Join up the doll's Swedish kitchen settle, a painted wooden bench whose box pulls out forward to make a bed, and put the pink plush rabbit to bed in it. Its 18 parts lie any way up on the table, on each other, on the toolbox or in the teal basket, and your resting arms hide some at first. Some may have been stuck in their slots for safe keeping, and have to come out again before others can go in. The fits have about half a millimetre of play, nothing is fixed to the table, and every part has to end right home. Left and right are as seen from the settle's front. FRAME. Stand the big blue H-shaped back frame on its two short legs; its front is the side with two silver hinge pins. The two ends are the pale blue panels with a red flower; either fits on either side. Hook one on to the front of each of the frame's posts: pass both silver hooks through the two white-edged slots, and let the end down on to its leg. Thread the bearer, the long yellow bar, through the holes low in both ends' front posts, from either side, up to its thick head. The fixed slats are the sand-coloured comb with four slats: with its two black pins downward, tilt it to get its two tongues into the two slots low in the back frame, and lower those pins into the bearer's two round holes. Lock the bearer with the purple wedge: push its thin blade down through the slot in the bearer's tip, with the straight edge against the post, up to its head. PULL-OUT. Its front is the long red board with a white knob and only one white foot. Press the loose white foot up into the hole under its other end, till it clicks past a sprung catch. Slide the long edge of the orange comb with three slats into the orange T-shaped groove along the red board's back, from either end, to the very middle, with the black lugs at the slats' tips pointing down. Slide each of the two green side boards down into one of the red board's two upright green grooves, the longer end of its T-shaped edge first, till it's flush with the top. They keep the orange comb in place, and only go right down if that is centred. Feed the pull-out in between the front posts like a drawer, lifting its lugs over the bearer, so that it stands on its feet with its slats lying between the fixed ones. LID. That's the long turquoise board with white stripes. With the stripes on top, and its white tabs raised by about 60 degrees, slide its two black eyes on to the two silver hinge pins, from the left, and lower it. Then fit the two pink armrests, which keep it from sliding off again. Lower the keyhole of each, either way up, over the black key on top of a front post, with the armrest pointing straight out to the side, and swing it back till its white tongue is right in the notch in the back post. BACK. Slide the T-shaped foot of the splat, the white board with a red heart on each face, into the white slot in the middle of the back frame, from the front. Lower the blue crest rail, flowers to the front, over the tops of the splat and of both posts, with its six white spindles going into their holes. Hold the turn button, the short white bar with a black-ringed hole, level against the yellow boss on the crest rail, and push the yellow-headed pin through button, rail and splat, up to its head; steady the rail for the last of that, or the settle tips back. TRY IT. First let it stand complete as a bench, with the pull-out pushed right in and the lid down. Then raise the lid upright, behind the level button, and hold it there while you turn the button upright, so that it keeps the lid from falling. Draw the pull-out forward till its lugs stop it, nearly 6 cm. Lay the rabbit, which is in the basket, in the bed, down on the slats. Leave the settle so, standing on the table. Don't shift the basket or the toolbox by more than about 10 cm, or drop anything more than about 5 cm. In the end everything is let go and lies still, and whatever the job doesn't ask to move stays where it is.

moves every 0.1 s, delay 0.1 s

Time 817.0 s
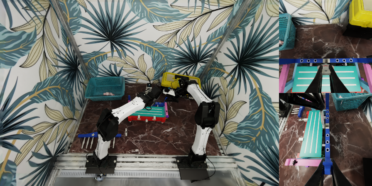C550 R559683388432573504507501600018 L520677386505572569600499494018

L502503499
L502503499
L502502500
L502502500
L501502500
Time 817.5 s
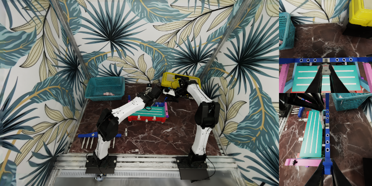C550 R559683388432573504507501600018 L520677386505573568600499494018

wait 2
L500501502
L499500504
L499500505501500500490
L500500506
L500499505
L500499505
L500499505
L500500505
L500500505
L500499505
L501500504
L501500503
L500500503
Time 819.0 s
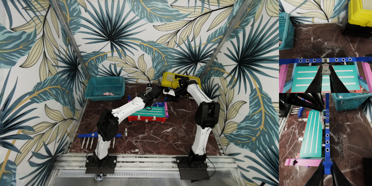C550 R559683388432573504507501600018 L521677386506573568600498493018

L500501502
hold
hold
hold
hold
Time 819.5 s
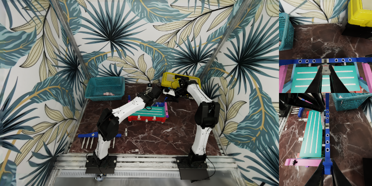C550 R559683388432573504507501600018 L521677387506573568600498493018

hold
L499500501
hold
L499500502
hold
L500500502
hold
L500500502
L500500502
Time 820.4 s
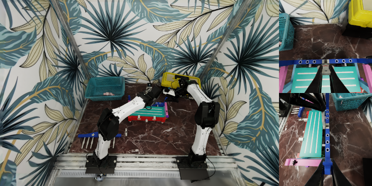C550 R559683388432573504507501600018 L521677387506573568600498493018

L500500503
L500499503
L500499503
L499499503
L499499502
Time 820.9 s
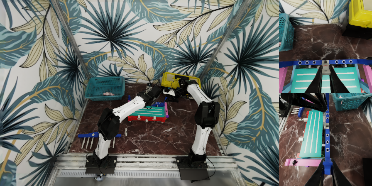C550 R559683388432573504507500600018 L521678388506573568600498493018

L499498501
hold
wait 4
L499499502
L499499503
L500499504
